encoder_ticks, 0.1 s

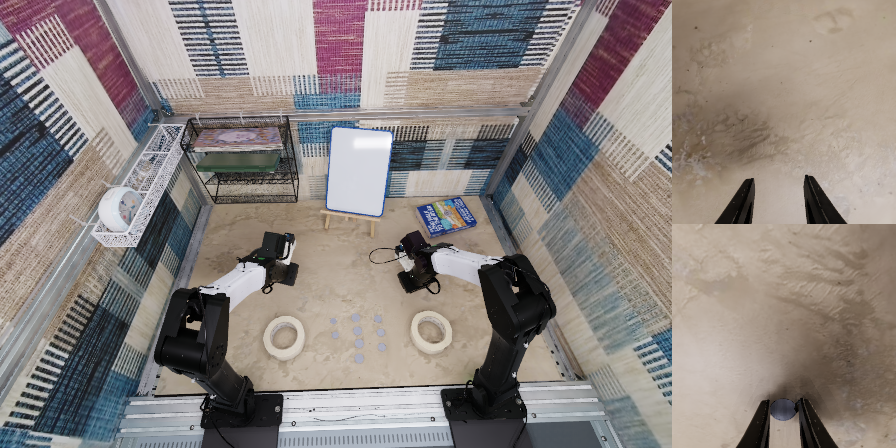R joints 21 106 63 -35 0 0, 336 -179 14, 18 7 -98, 36 -93 0, 18. L joints -14 93 54 -20 1 3, 370 212 68, 46 -14 -88, -29 -96 0, 37. Camera -120 55 908, 63 0 -78, -3 -100 -2
2285,3253,2760,1653,2049,2048,18,1891,3109,2659,1816,2058,2083,37

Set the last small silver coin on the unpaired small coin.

2285,3211,2763,1646,2049,2047,3,1891,3109,2659,1816,2058,2083,37
